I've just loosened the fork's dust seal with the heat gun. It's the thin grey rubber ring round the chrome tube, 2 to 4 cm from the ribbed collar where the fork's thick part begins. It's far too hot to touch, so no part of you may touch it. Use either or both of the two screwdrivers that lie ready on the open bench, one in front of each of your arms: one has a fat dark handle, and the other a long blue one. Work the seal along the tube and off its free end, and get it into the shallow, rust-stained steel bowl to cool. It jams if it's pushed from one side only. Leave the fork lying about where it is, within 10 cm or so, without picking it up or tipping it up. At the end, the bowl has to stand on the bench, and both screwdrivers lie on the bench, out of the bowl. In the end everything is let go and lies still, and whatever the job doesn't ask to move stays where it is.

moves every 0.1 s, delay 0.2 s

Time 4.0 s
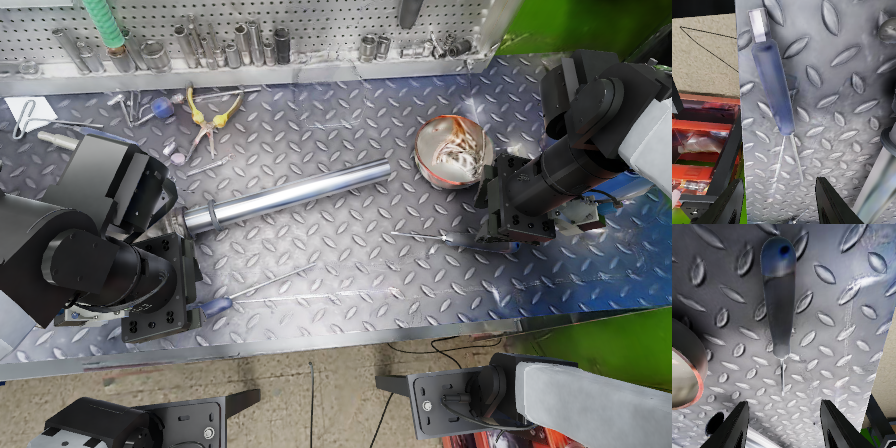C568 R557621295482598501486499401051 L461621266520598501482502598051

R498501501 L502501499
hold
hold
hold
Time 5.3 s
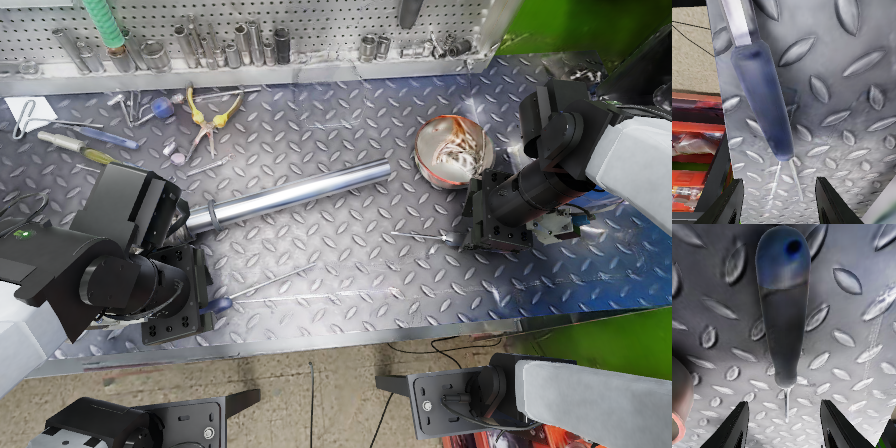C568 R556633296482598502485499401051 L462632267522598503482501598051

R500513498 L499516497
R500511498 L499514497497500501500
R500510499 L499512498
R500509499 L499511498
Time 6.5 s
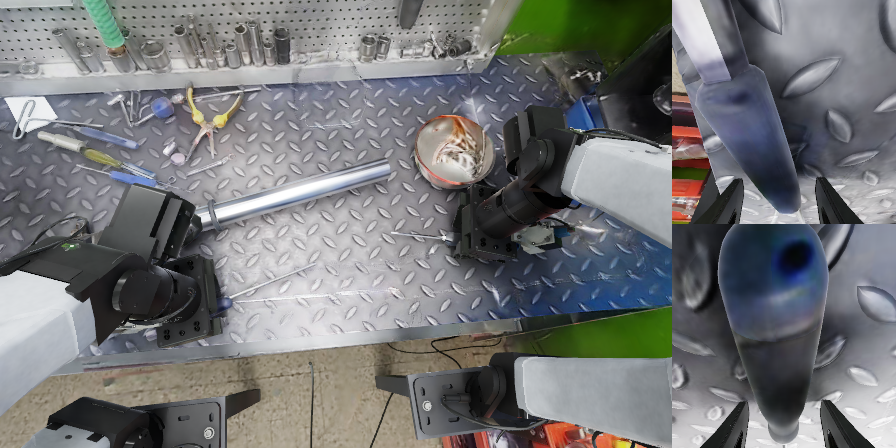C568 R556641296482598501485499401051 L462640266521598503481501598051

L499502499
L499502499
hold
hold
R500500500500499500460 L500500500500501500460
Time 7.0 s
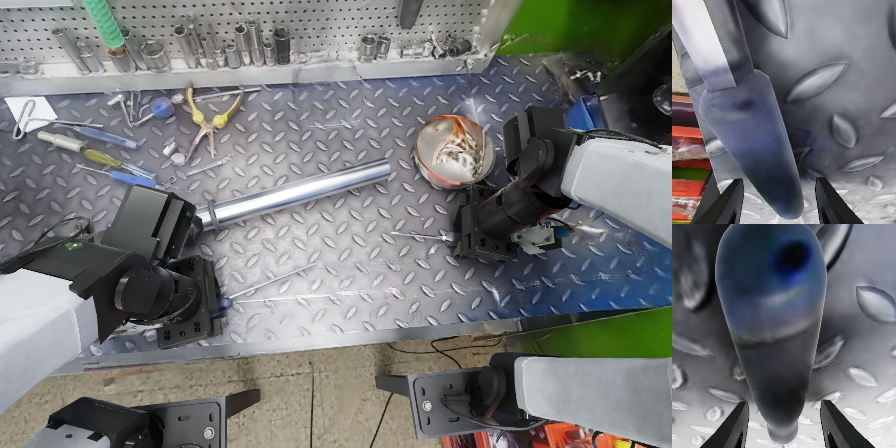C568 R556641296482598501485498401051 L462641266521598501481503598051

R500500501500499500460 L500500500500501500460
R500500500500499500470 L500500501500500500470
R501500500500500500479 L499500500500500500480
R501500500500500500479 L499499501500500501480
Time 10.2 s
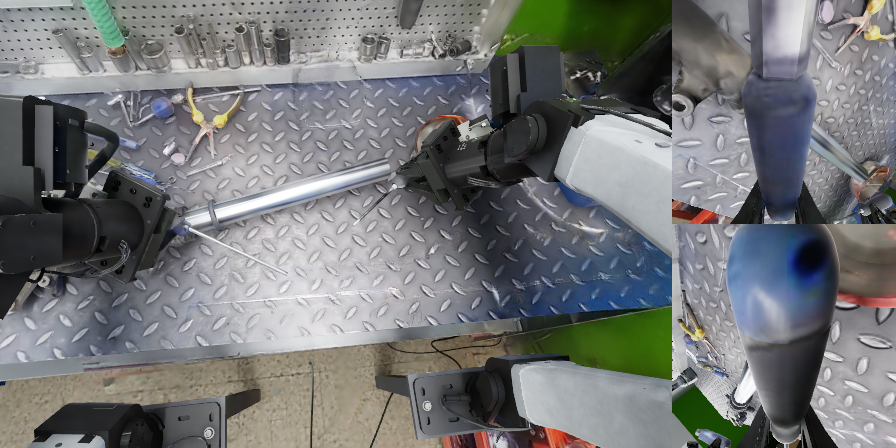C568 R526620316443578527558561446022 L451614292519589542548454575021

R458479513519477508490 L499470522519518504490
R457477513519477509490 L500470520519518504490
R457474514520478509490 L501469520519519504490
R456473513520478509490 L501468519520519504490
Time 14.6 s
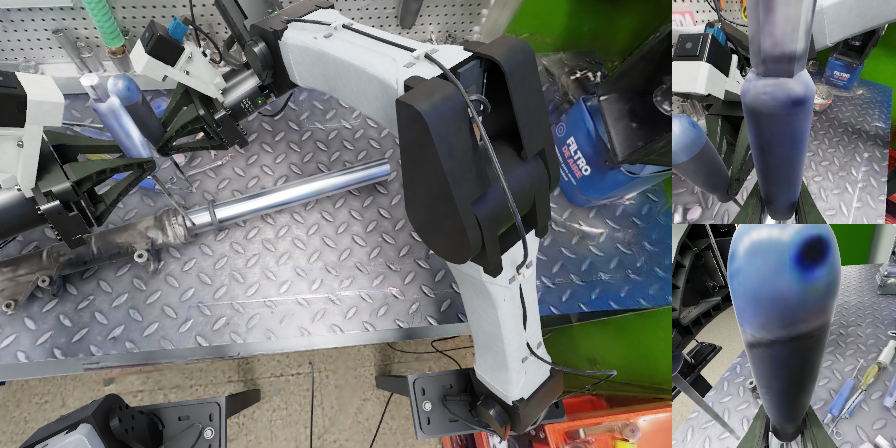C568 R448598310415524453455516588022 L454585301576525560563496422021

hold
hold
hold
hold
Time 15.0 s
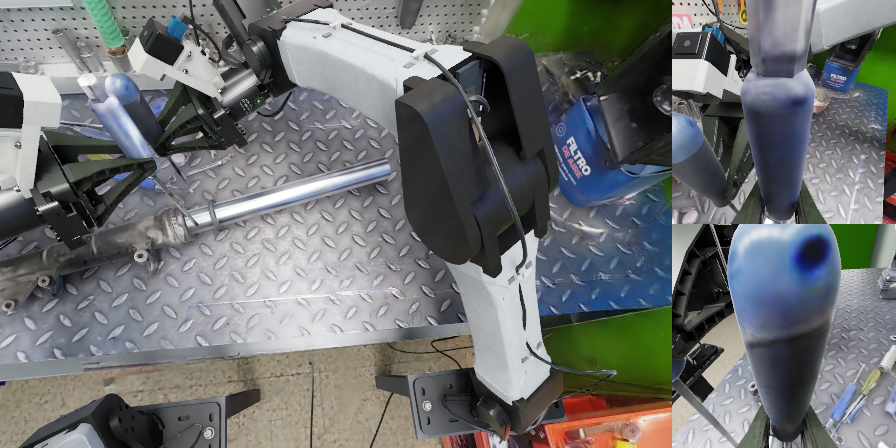C568 R448598310416523452454516588022 L454585300577524559562495421021

hold
R500502500 L500500502
R501503500 L500501502500500500490
R501509499501501499490 L500506503499500499490
R502514498 L500511504
R504522496 L502518502498501498490
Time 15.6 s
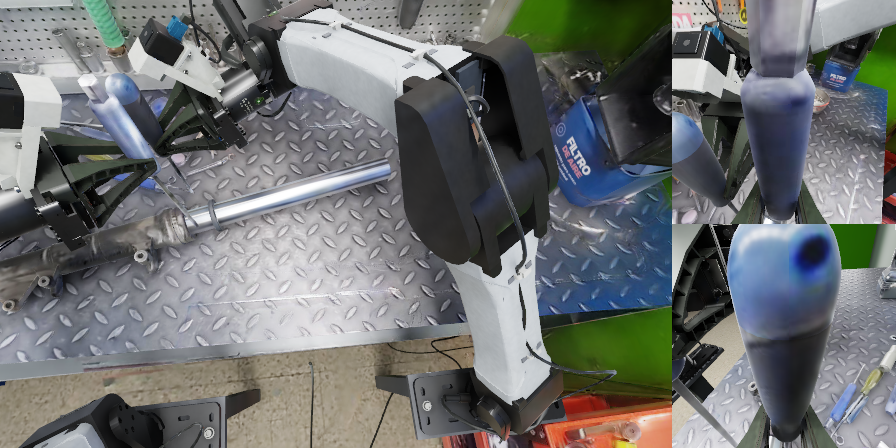C568 R447598310415523452454515588022 L454585301577524559562496421021

R505525494499501497490 L503522500497501497490
R504520495499501497490 L504517499497501498490
R504519496499501497490 L504515498497501498490
R503518496 L504513499
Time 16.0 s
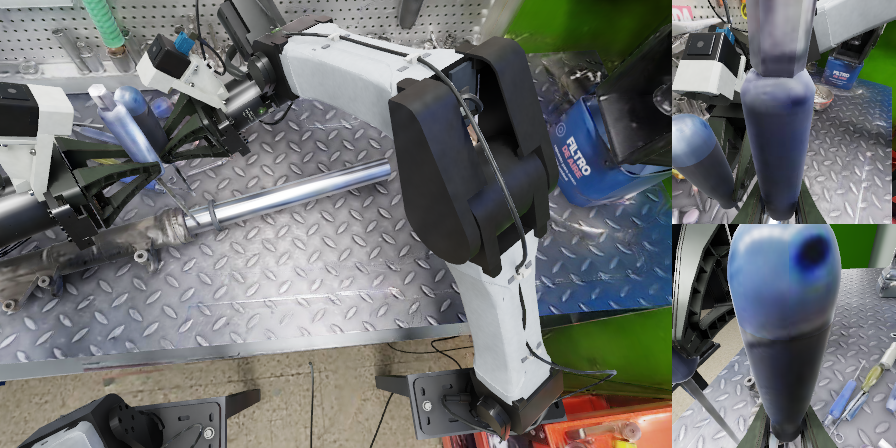C568 R448603309415523452454514588022 L454590302577524559562495421021

R504519496 L504515499
R504519495499501497490 L504513499
R504518495499501497490 L504511499
R504518494499501497490 L503511500
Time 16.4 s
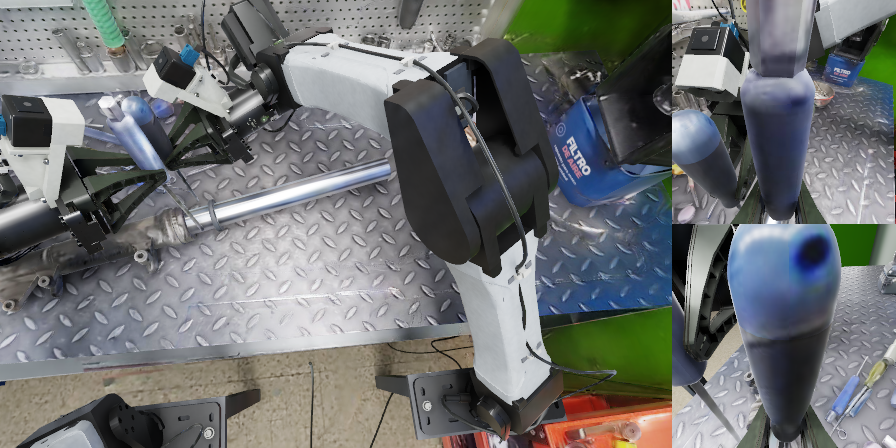C568 R448605309415523452454513588022 L454594302577524559562495421021

R504516494499501497490 L503511501
R504514494499501497490 L503510501
R503511495499501497490 L503507501
R503509496 L503505500
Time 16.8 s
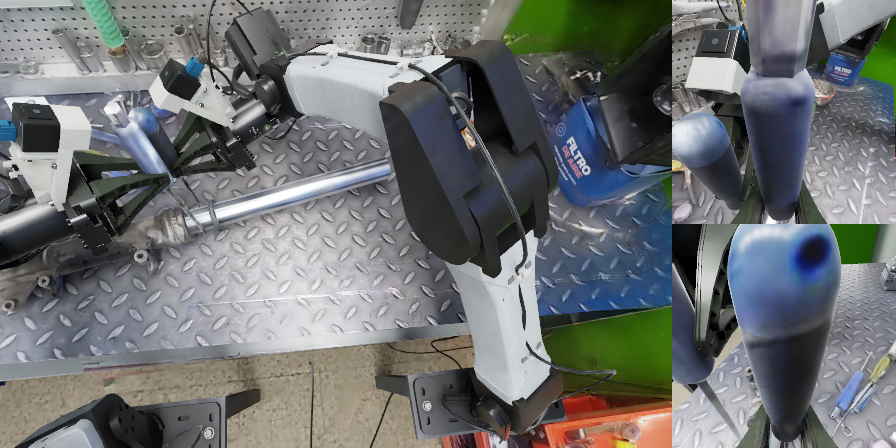C568 R449608308415523452454514588022 L454596302577523559562493422021

R503507497 L503504500
R503507497 L503504500
R503507497 L503504500
R503507497 L503503500
R502504498 L503502500
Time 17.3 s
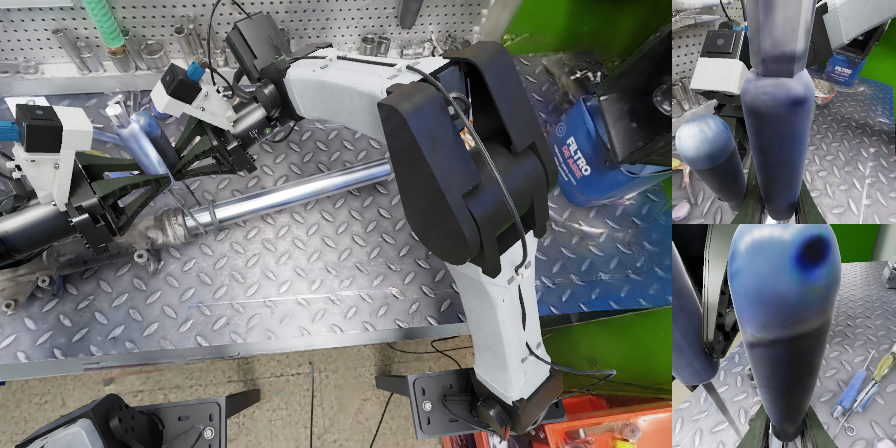C568 R449610307416523452454515588022 L454597303578523559562492422021

L502502500
R500497500
R500496500
R500496499
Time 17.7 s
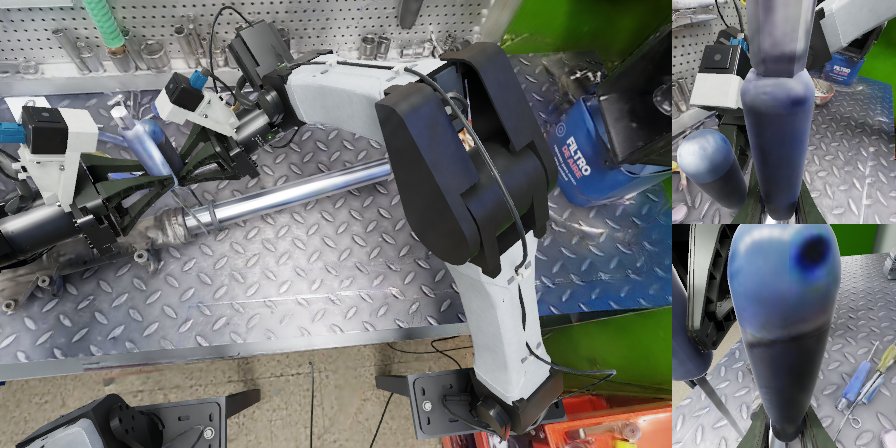C568 R450612307416525452455517588022 L454597303578523558561493421021

R500495499
R500495499
R500494500
R500494500
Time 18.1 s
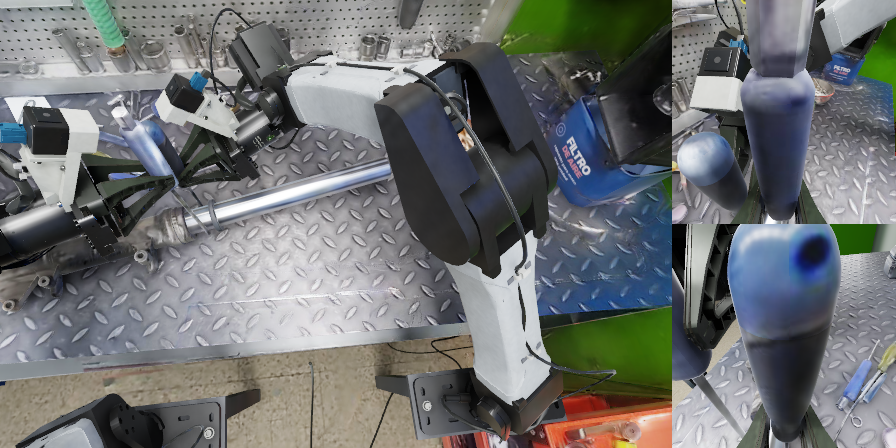C568 R450612306416525452455517588022 L454597303578523558561493421021

R500494500
R500495500
R500497500
hold
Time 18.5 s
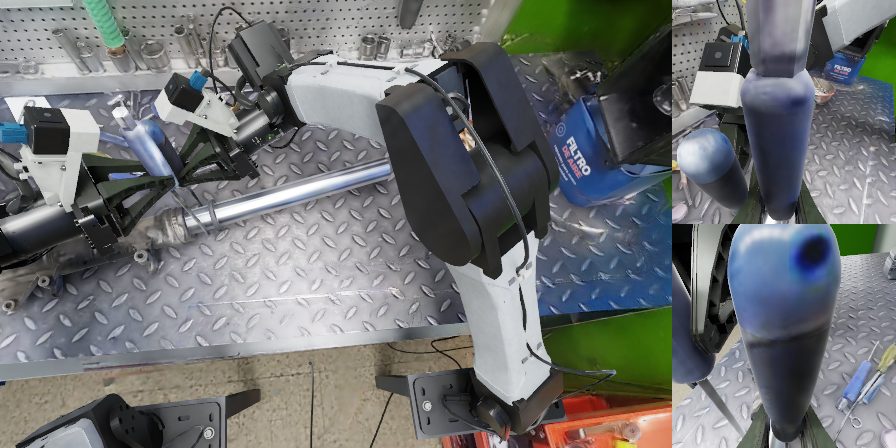C568 R450611306416525453455516588022 L454598303578524558561493421021

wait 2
R501500501 L501499500
L502499501
R504500502499501500490 L505499502500502500490
R507500504 L507499504499504499490
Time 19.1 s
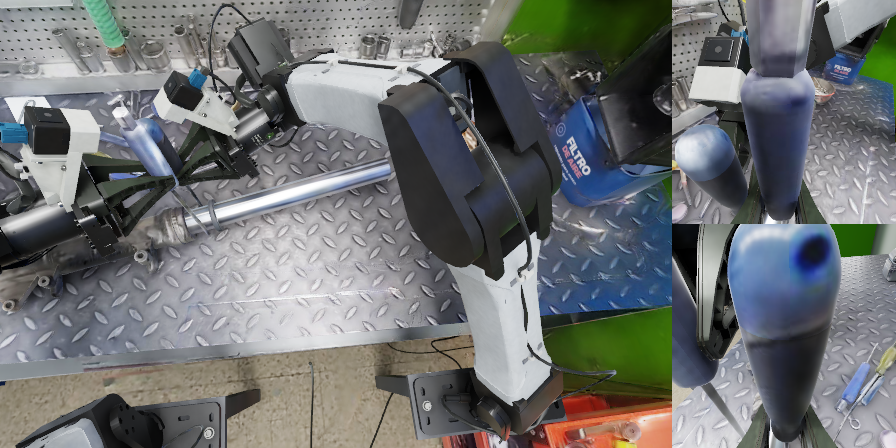C568 R450611306416525453455516588022 L455598303578524558561493421021

R512500506498503499490 L510499506499506499490
R516500506498504499490 L512497510500507499490
R521500509497506499490 L514491512501509500490
R522501511497506498490 L515488514502509500490
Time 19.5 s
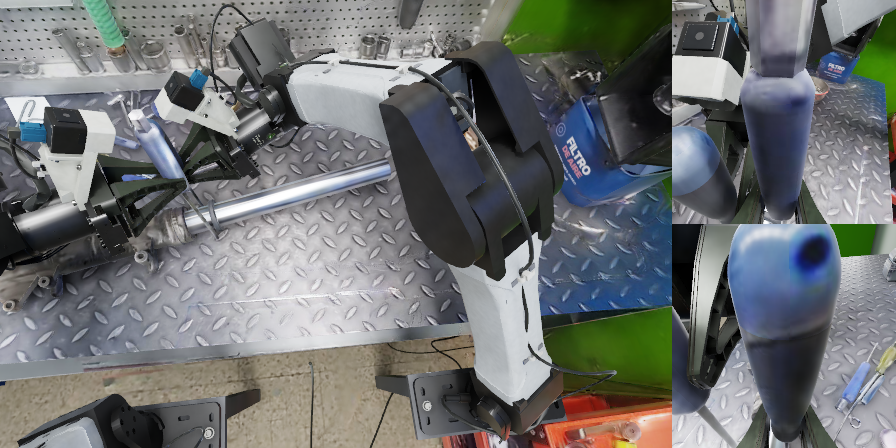C568 R450611306415525453456516588022 L458600303581524554557489419021

R521501512497506498490 L515487514504509500490
R521500512498506498490 L516488514504509500490
R523501512498506498490 L516488514504509499490
R525501514498507498490 L516488514504509499490
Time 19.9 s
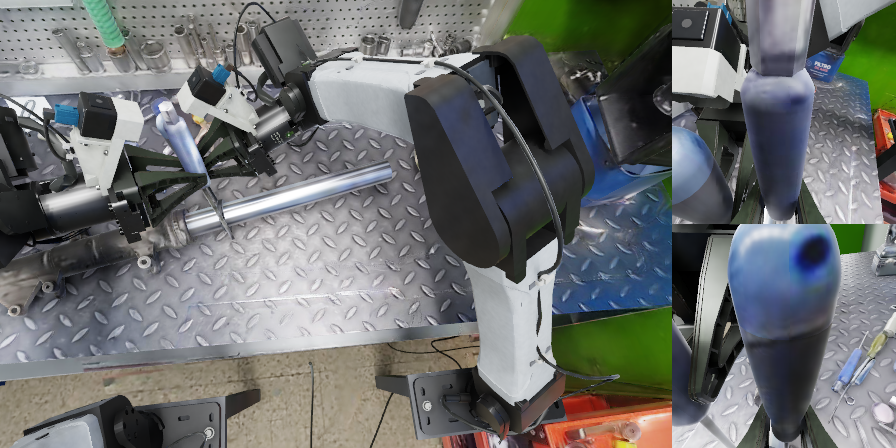C568 R456611308413525457461518590022 L465600306587525543548485413021

R526501516498508498490 L515489512504509498490
R526501517499508498490 L514488512504508498490
R523501516499508498490 L511488511505507498490
R517501514500506498490 L506488509505504499490
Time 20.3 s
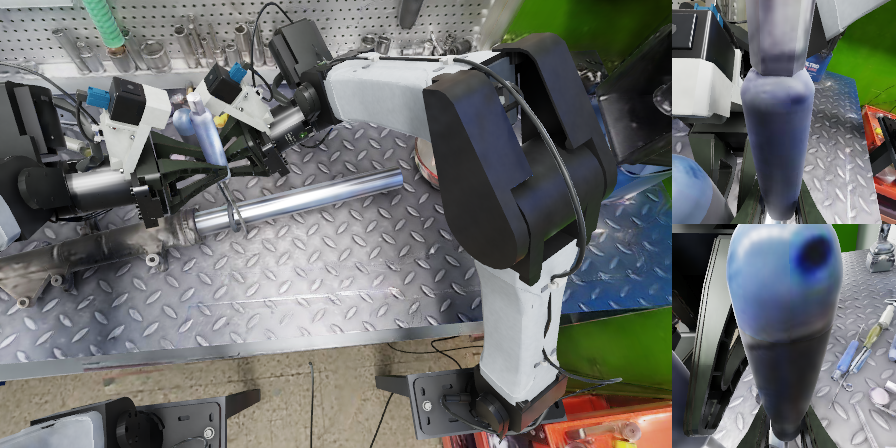C568 R461611310412525460464521591022 L471600308591524535539484410021

R517501513499506498490 L505488508505504499490
R519501515498507498490 L506488509505504499490
R521501515498507497490 L507488510505505499490
R521501515498507497490 L505488509505504499490
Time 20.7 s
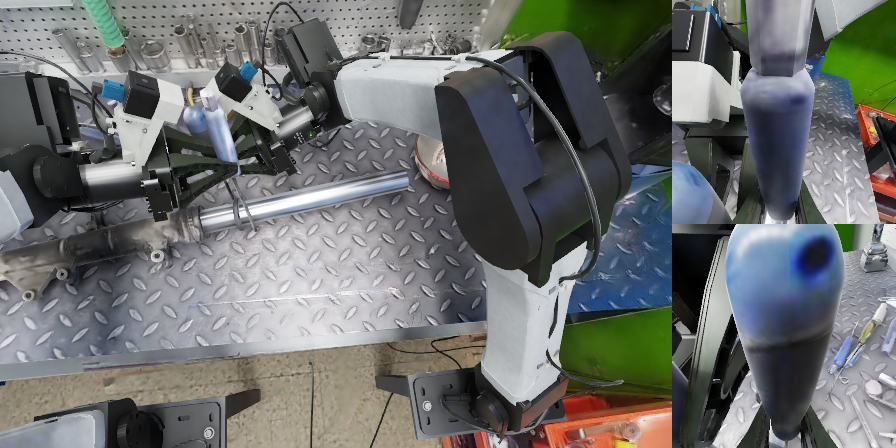C568 R462610310411525461465519592022 L473600309592524532536483408021

R520501516498507497490 L504488509505503499490
R520501515498507497490 L504489508505503499490
R518501514499507498490 L503489507505503499490
R516501513499506498490 L501489507505502499490
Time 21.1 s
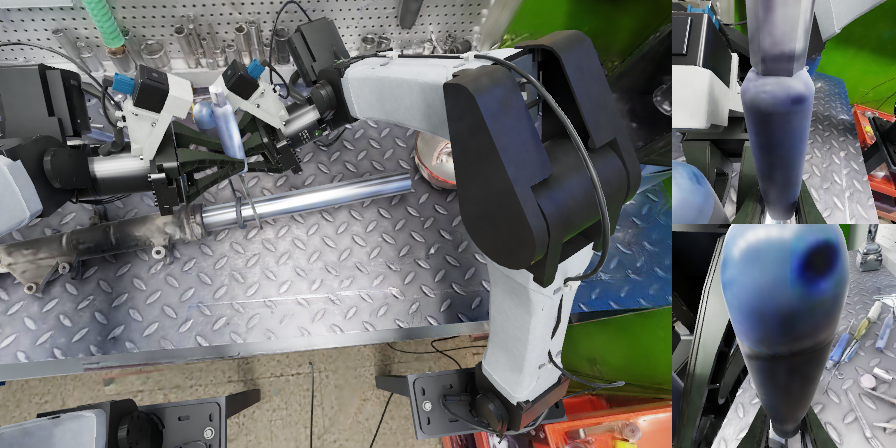C568 R464610311411525463467520592022 L475600310593523529533483407021

R515502512498506497490 L500489507505501500490
R513501512498505497490 L500489507505501500490
R513502512498505497490 L500489507505501500490
R513501512498505498490 L499489507505501500490
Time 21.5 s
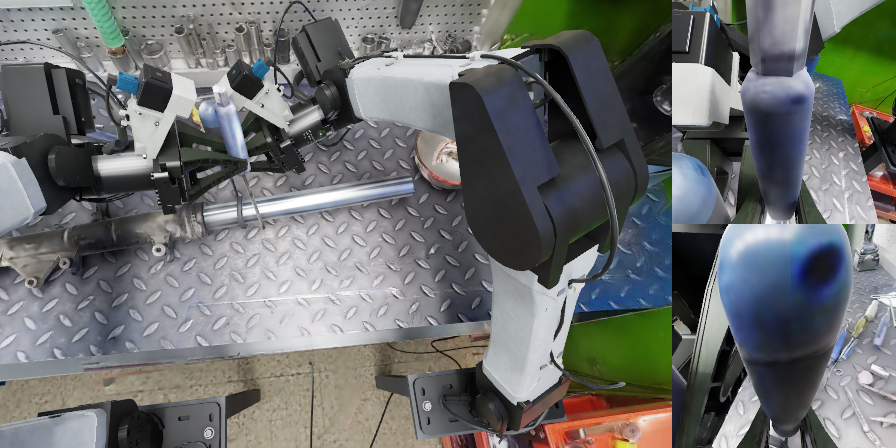C568 R465610311410525464468519593022 L476600310593523528532483407021

R511501511499505498490 L499491506505501500490
R510501509498504498490 L499494504504501500490
R508502506498503498490 L499497502503500500490
R507501505498503498490 L499499502
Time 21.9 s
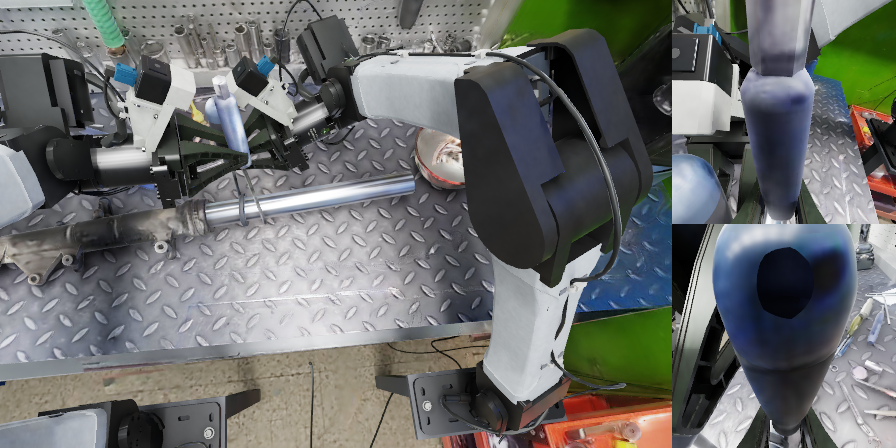C568 R467610313410526466470519593022 L477598311594521527531484406021

R505501504498502498490
R505501503498502499490
R504501503
R503501502
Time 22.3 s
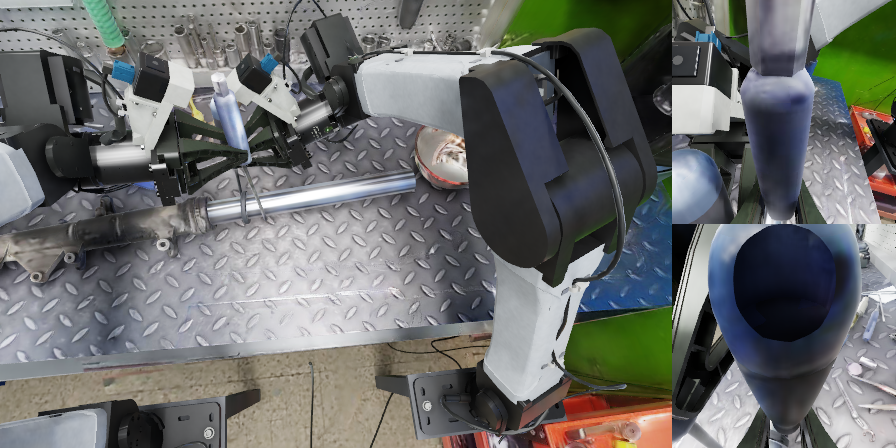C568 R467610314409527467471520594022 L477597311594520527530486406021

R503501502
R502501501
R502501501 L499502500
L499502500
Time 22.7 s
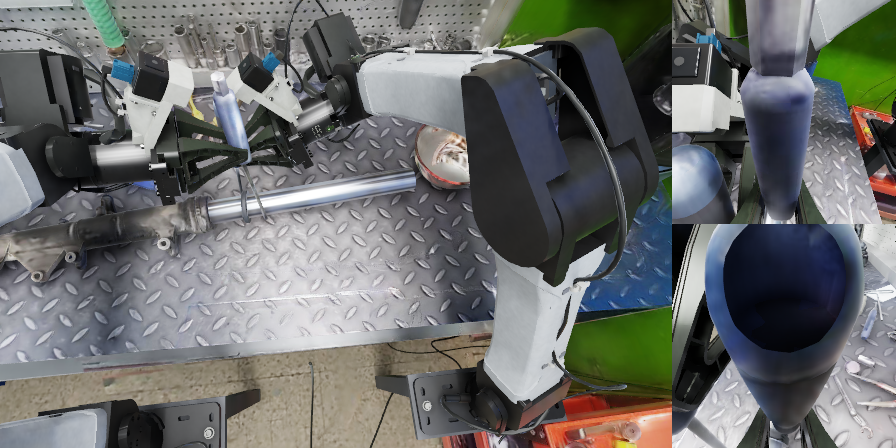C568 R468610314409527467472520594022 L477597311594520527530486406021

L499502499
L499502499
L499502499
R500501499 L500502497
R499501499 L500502495
R496501498500500499490 L499502491500499501490
R493501497500499498490 L498501487500498501490
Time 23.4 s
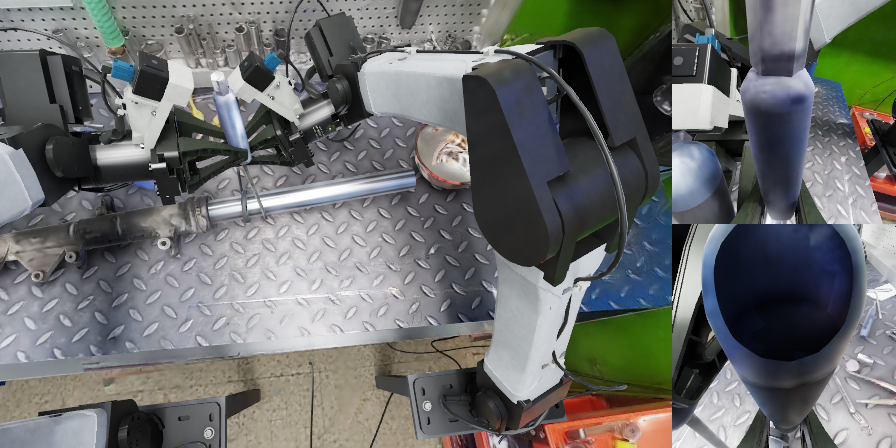C568 R468611315409527468473521594022 L477597311594520527530486406021

R490501496501498497490 L493500485501495501490
R487501496503496496490 L488499484501493500490
R483501495504495496490 L484499485500490499490
R481502495505494497490 L483499486499489499490
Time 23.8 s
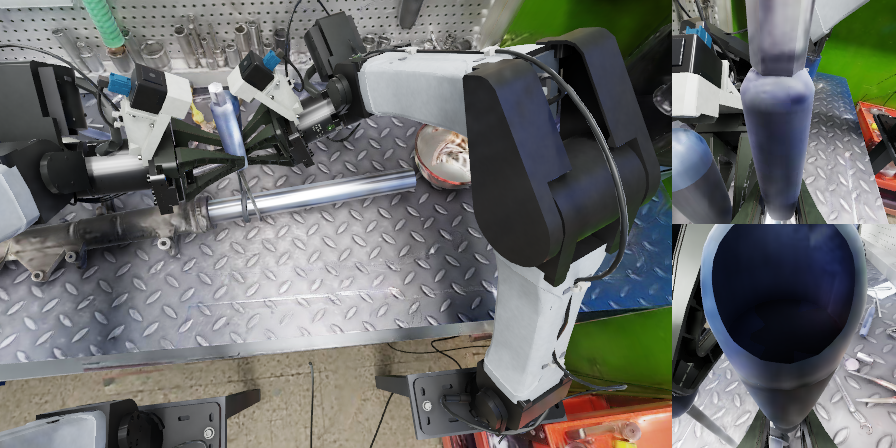C568 R468611315410529468474522594022 L474597309592522533535492407021

R480502495505493499490 L483500488498489499490
R478503495506493499490 L481501491497488499490
R480504497506493501490 L484501495496490499490
R480507497506493500490 L485501499496491500490
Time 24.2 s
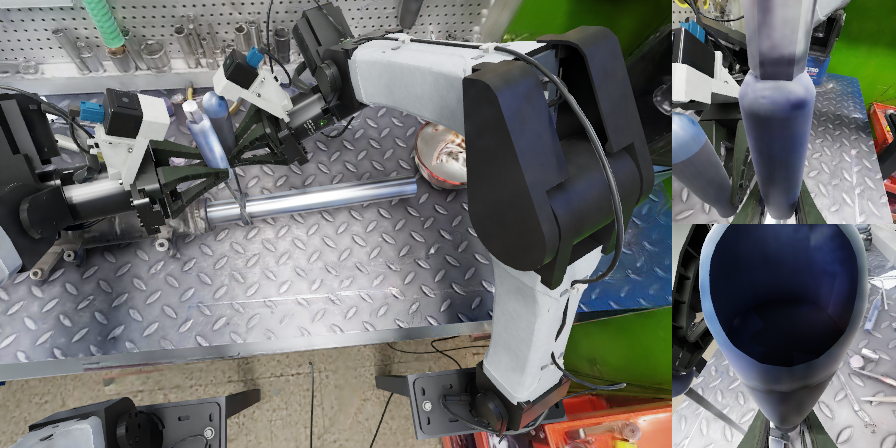C568 R466609313413535466474524593022 L470597305589520542543496410021

R479509497506493500490 L485502502497492500490
R480510497506493500490 L486502503498492501490
R483511498506494500490 L489502504498494501490
R486511499506495500490 L492502506498495501490
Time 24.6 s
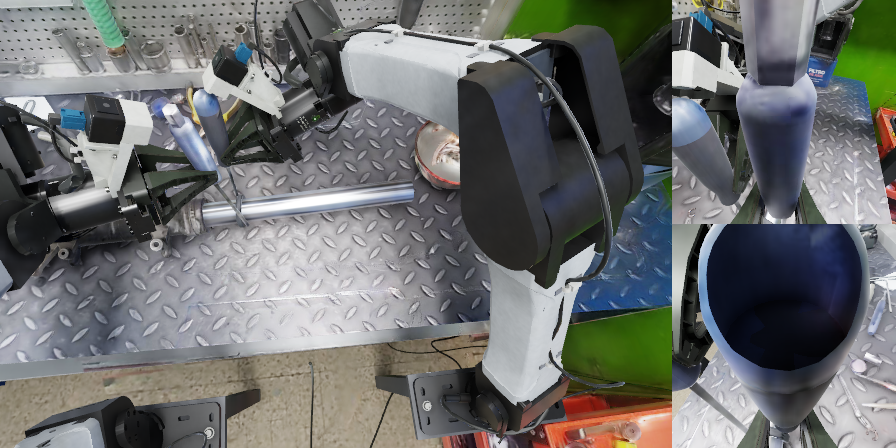C568 R464609313414537465473524593022 L467597304587520545547494412021

R489511499505496501490 L495502507498497501490
R491511499505496501490 L498502508498498502490
R491511498505496500490 L498502508
R491511498505496500490 L499502509
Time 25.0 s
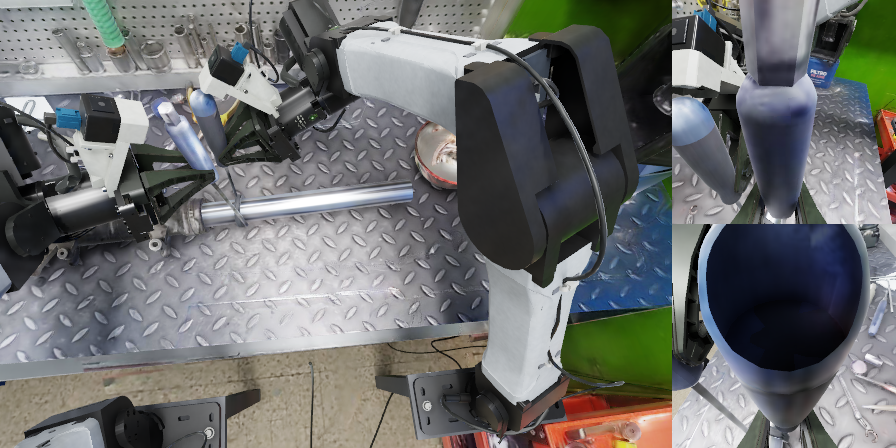C568 R464609313414537465472524593022 L467597304587519546548493412021

R492511498505496500490 L500501509499499502490
R492511498504496500490 L500501508
R491511498504496500490 L499500508
R491511499505496501490 L499499507
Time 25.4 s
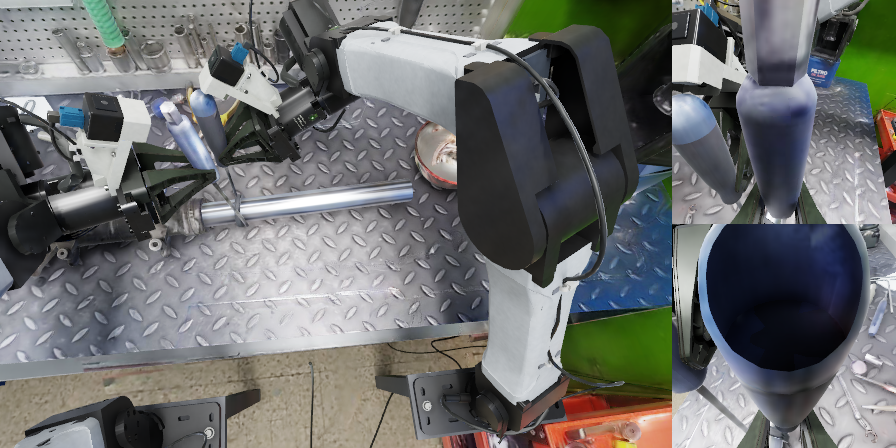C568 R464609313414537465472523593022 L467598305587520546548492413021

R491511499505496501490 L499498507
R492511498504497500490 L499498507
R492511498503497500490 L499498506
R493510499502498500490 L499498504
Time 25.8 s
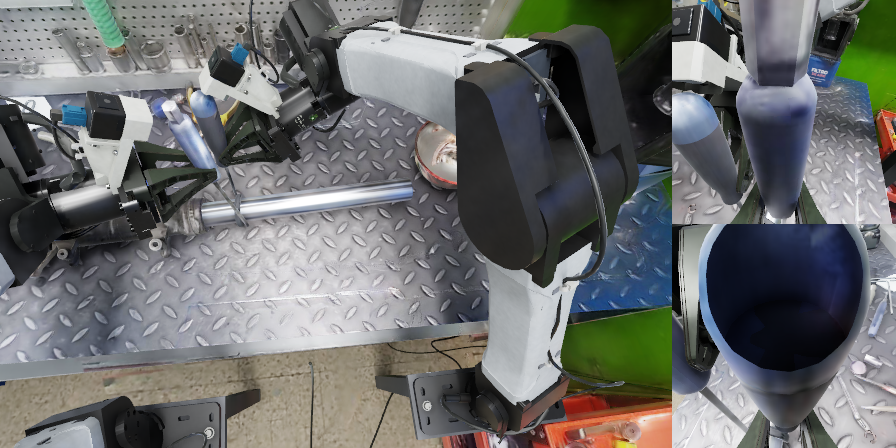C568 R464609313414538465471521593022 L467598306587521546548492413021

R494508500 L499498503
R495503499 L498498502
R496497499 L499498501
R497494499 L499498501
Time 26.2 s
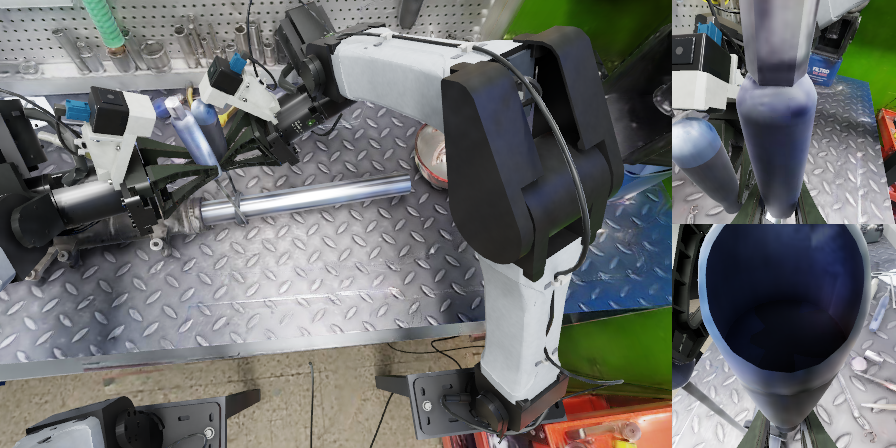C568 R463613313415540465471521593022 L467598307586522546548492413021

R498495499
R499495499
R499495499
R500495499
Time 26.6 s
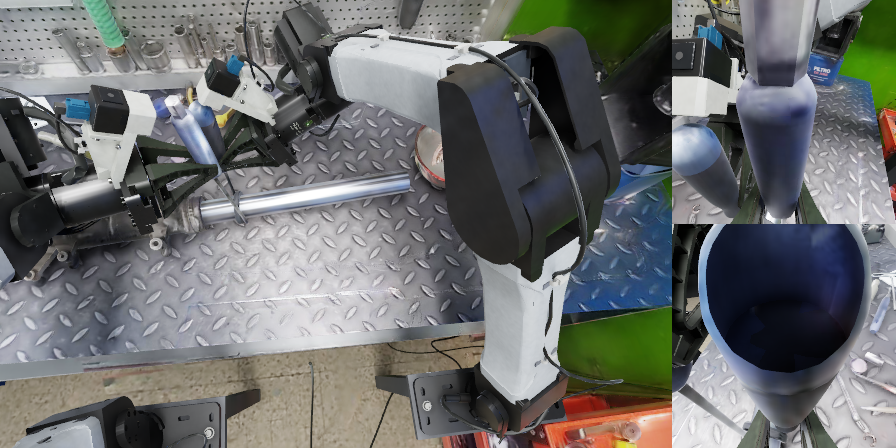C568 R463613313415540465470520593022 L467598307586522546549492413021

R500496499
R500496499
R500496500
R500497500
R500497500
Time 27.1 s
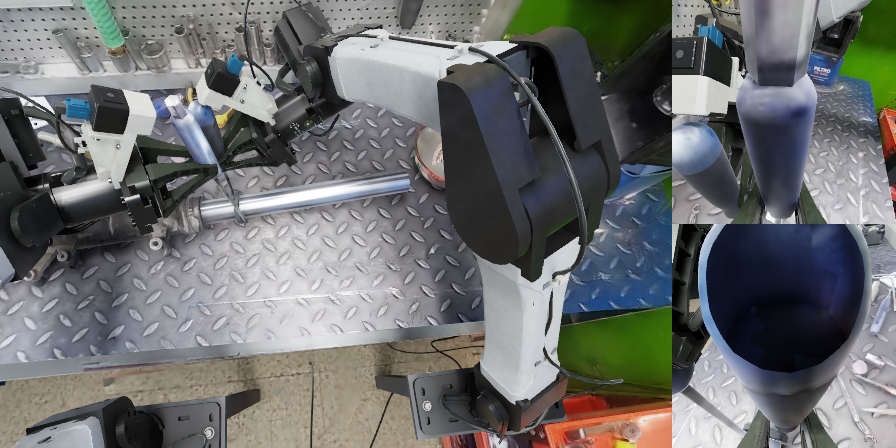C568 R463612313415539464470520593022 L467598307586522546549492413021

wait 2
L500499498
L501499496
L502500491
L504500486
L505501482
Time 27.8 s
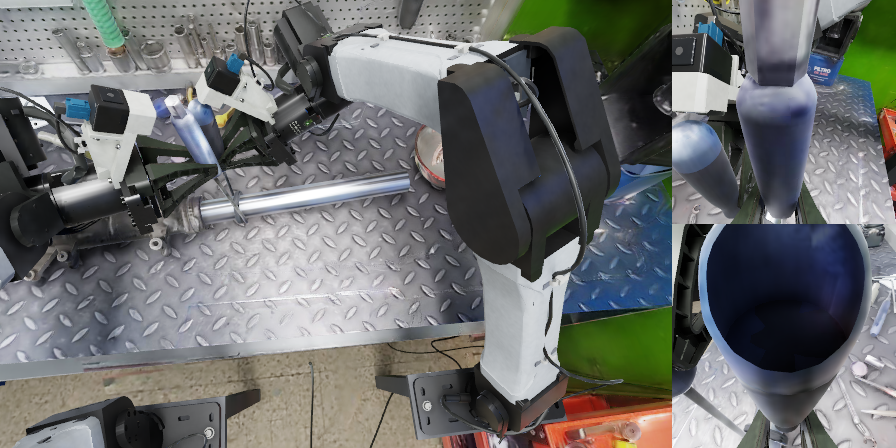C568 R462612313415538464470520593022 L467597307586522546549493413021

L506505480
L506509483497502498490
L505511485495502497490
L502512485494501498490
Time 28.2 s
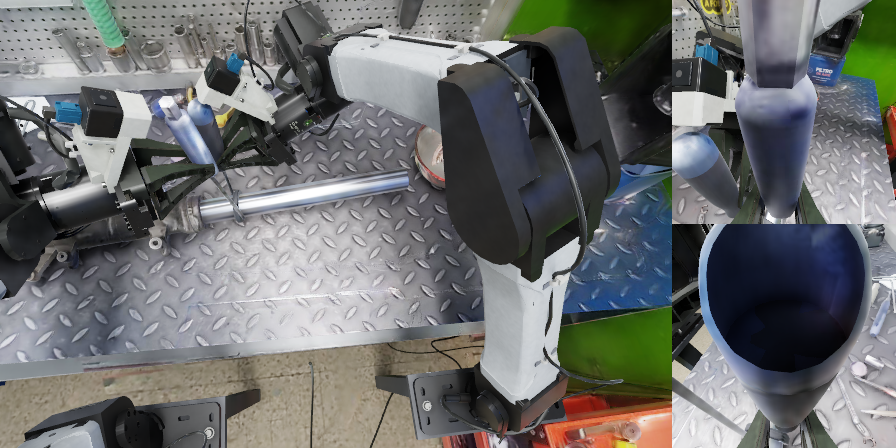C568 R462612313415538464470520593022 L467594305585522549550499414021

L498512485494500498490
L493512485494498499490
L490512487493496500490
L488512489494495501490
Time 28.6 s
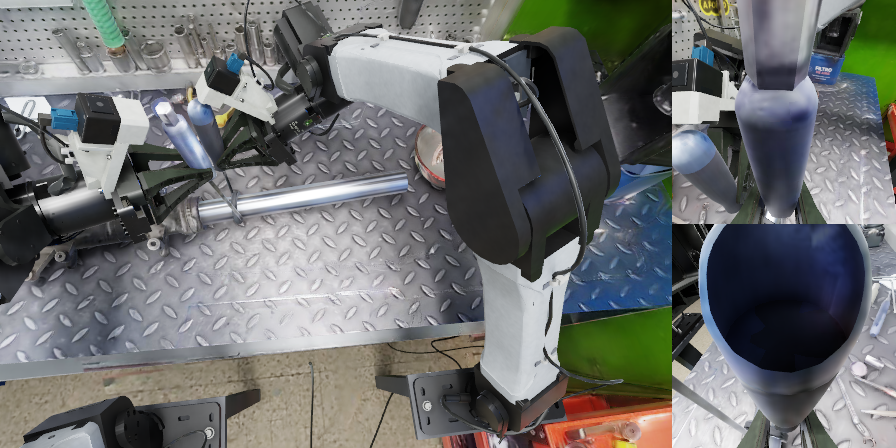C568 R462612313415538464470520593022 L466594303584522549550500414021

L488511491494495502490
L490510494495496502490
L492510496496496502490
R502500502 L494510499496497502490
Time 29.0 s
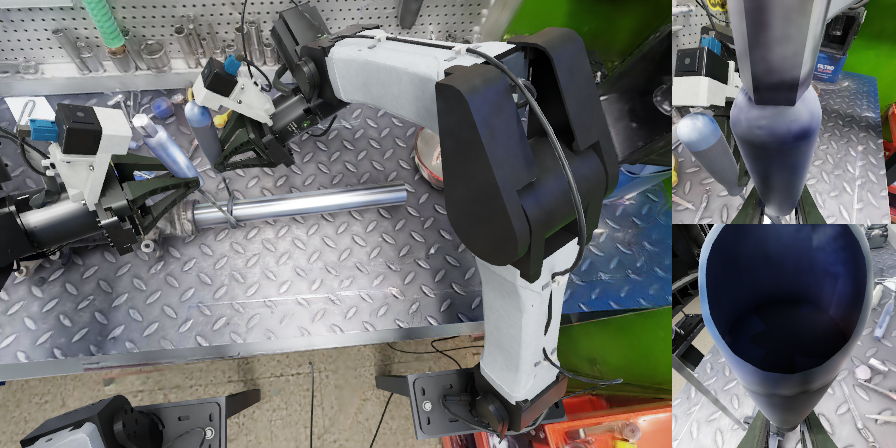C568 R462612312415538463469520593022 L462594301583524551553498415021

R502500502 L495510501496497502490
R502500502 L496510505496497502490
R502500502 L495510509496497501490
R502500502 L496511512496498501490
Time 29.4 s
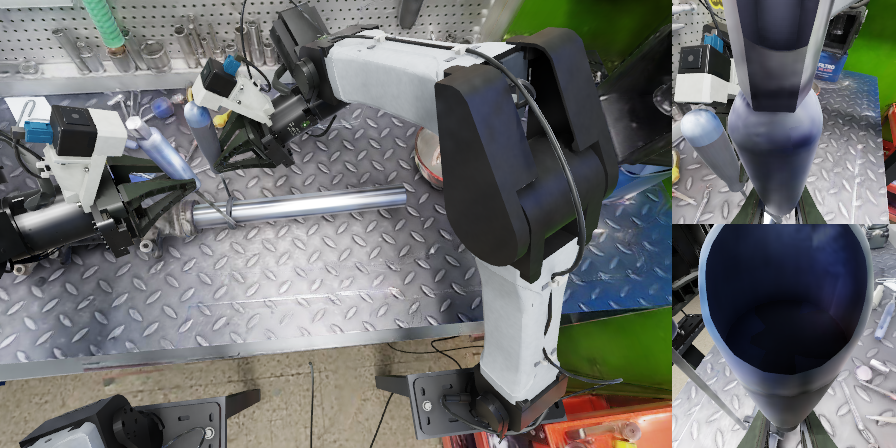C568 R462612312415538463468520593022 L462595300582524551553498415021

R502500502 L497511513497499502490
R501500502 L498510510498499503490
L501510509500500504490
L503509508500501504490
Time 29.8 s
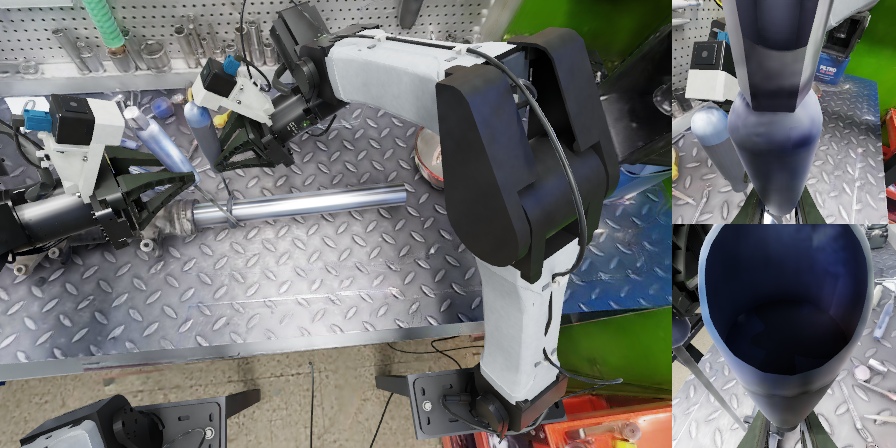C568 R462612312415538464469519593022 L461595303583524551554493416021

L504509508500502504490
L505508507500502504490
R499500498 L504508505500502504490
R499500497 L504507504501502504490
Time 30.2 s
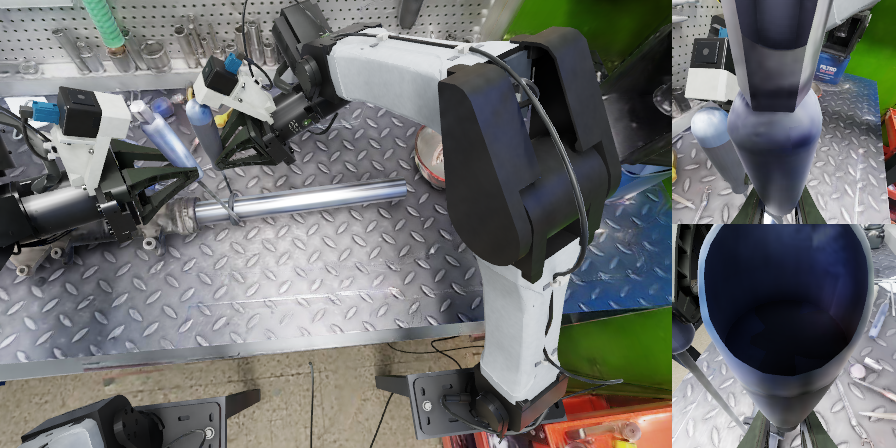C568 R462612313415539465469518594022 L462596304583524550553493416021

R499500497 L503507503501502503490
R499500497 L503507503501502503490
R499500497 L503506502501502503490
R499500497 L502506502502502503490
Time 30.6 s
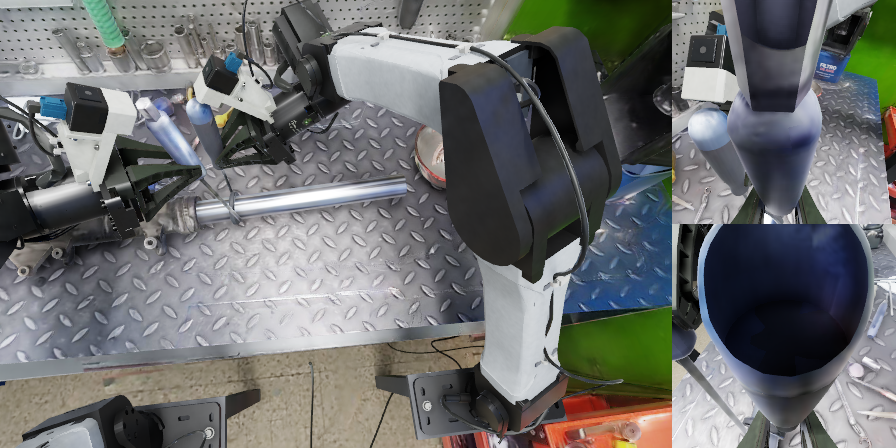C568 R462612313415539465470518594022 L463596305583526549553493415021

R499500497 L502506502502502503490
R499500497 L502506501502502503490
R499500497 L502505501502501503490
R500501498 L501503501
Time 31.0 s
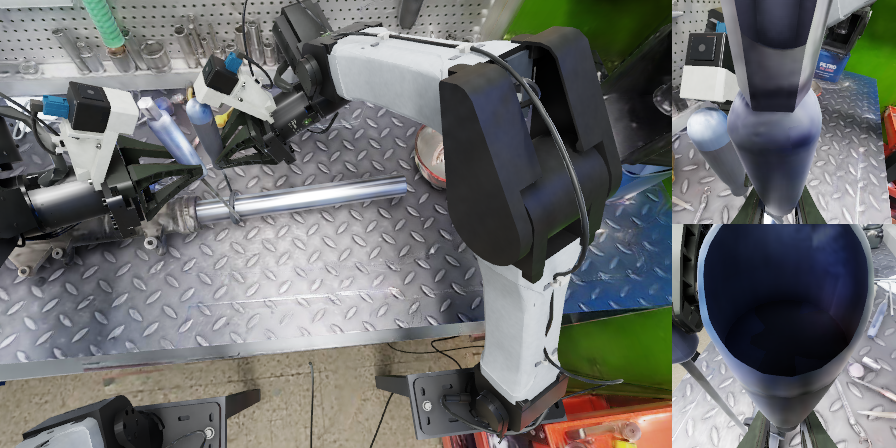C568 R462611313415539465470518594022 L463597305583526548552493415021

L500503501
L499502501
L499502501
L499502501
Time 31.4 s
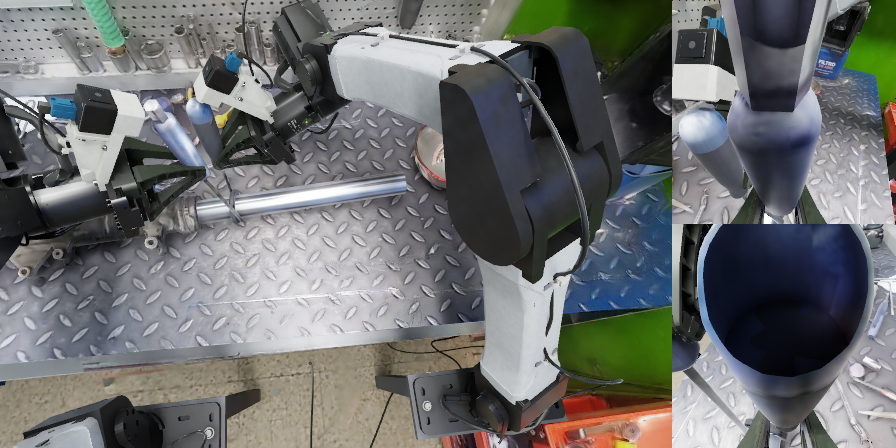C568 R462611313415539465470518594022 L464597305584527548551494414021

L499502501
L499502500
L499502500
L499502500
L499502500
L499502500
R499501499 L499501499
R498501499 L500501499
R496501499501499499490 L502499497
R495501499501498499490 L504497496
R492501498502498499490 L505493494
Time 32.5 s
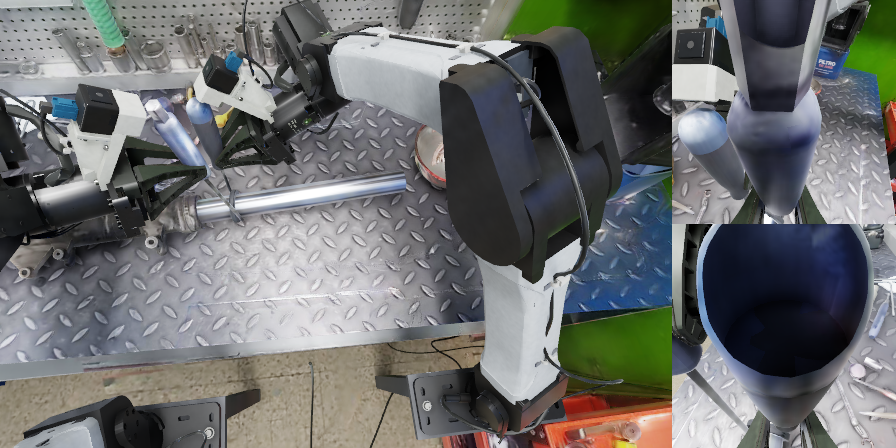C568 R462611313415538465470519593022 L464597306584527548551495414021

R489500498503498499490 L505489493
R487500498503497499490 L505483492
R485500497503497499490 L504476492
R484500497503497500490 L505470492499501497490
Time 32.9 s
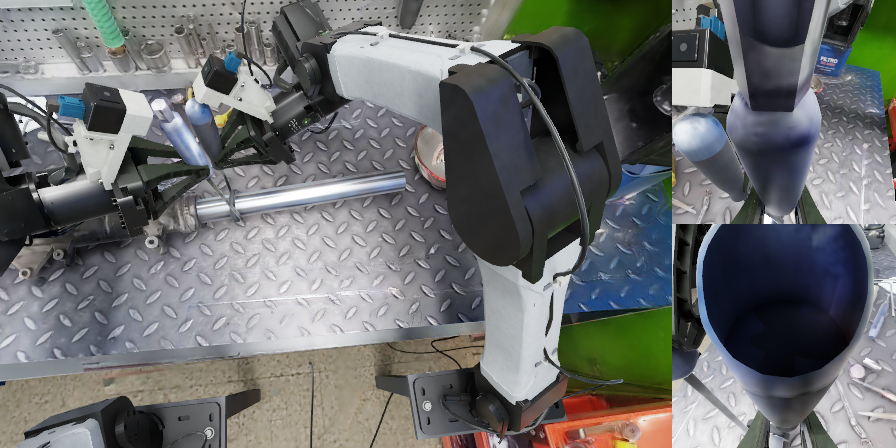C568 R462611313415540465469518594022 L465597306582529549552497415021

R486501498503497501490 L505465493499502496490
R488501499502497500490 L506469494500502494490
R488501499502497501490 L507471495500504495490
R488501500502498501490 L509474495497505495490
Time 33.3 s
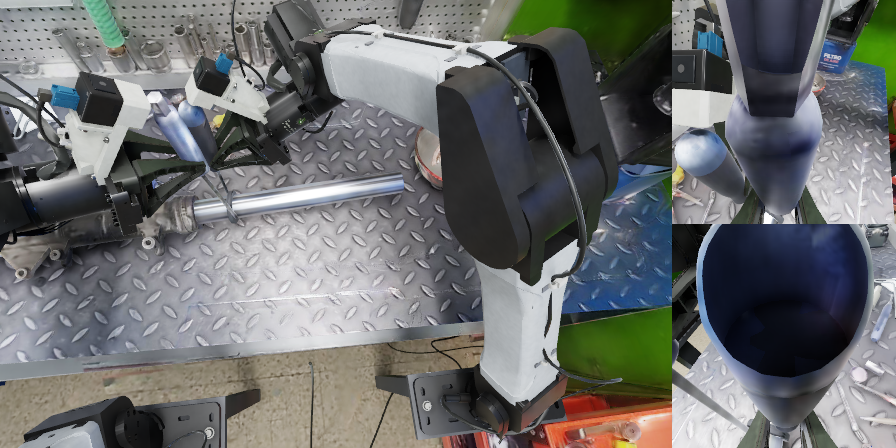C568 R460611312416541464469517593022 L464592305580532550554499416021

R489503500 L509477495496505495490
R490503499 L511482496494506495490
R491503500 L514489494489508493490
R494504501 L515491494487508492490
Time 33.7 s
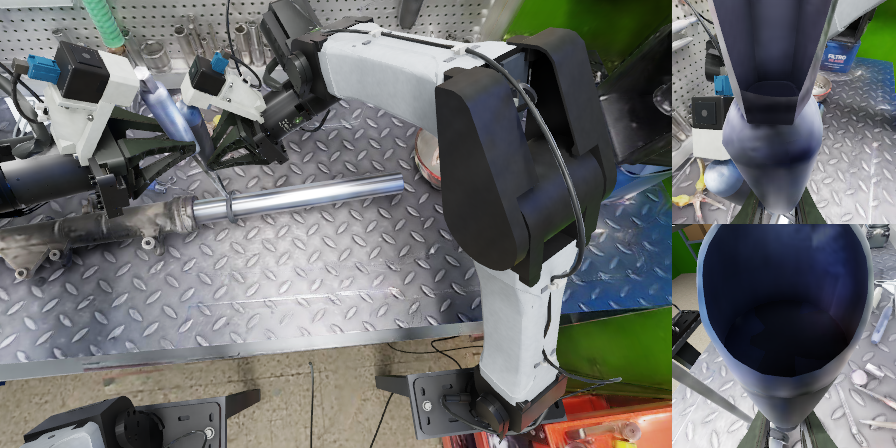C568 R459610312416541464468516593022 L463586308578535552553509416021

R498505502 L516491492489508491490
R500504502 L517489490490507490490
R501503502 L517489490489507490490
R501503502 L517490489489506488490
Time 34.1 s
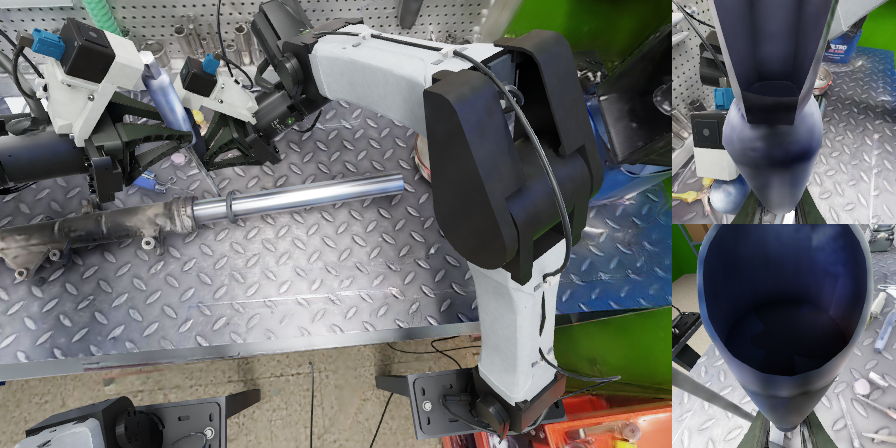C568 R457611312416540463466516593022 L463585310577541548549509414021

R501503502 L516491488490505487490
R501503502 L517492486489504486490
R501502502 L517492486489504486490
R501501502 L517492486488504486490
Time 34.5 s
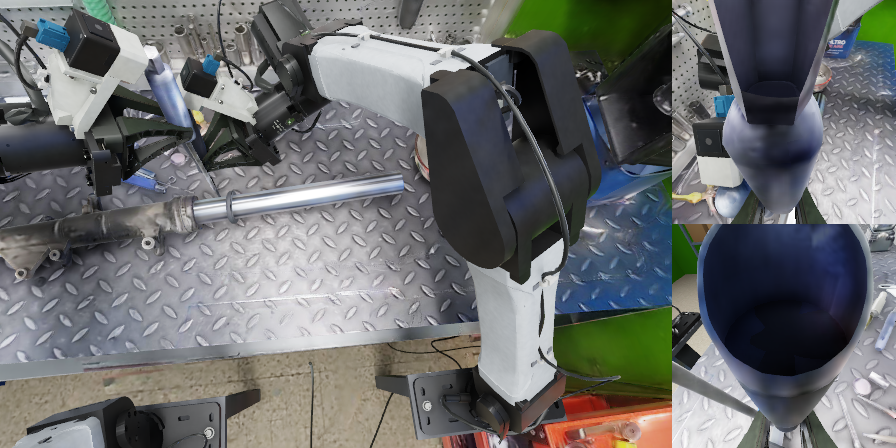C568 R457611312416540462466516593022 L463585310577543547548510413021

L517492486488504485490
L514490489491503486490
L511490492493502487490
L509492493494502489490
